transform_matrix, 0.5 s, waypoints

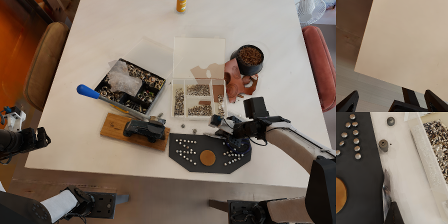R 285 -173 23, 9 55 -83, 97 -24 -5, 0. L 179 481 120, 12 4 -99, 37 -93 1, 94. Camera 58 25 779, 38 1 -93, 5 -100 1
right matrix: 0.226 0.970 0.095 0.285 0.799 -0.240 0.551 -0.173 0.557 -0.049 -0.829 0.023; gripper: 0.000
left matrix: 0.923 0.367 0.119 0.179 0.365 -0.930 0.039 0.481 0.126 0.007 -0.992 0.120; gripper: 0.094

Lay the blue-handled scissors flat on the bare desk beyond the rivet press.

right matrix: 0.181 0.982 0.052 0.275 0.858 -0.184 0.479 -0.199 0.480 -0.042 -0.876 0.052; gripper: 0.079
left matrix: 0.923 0.367 0.118 0.179 0.365 -0.930 0.039 0.481 0.124 0.007 -0.992 0.120; gripper: 0.095
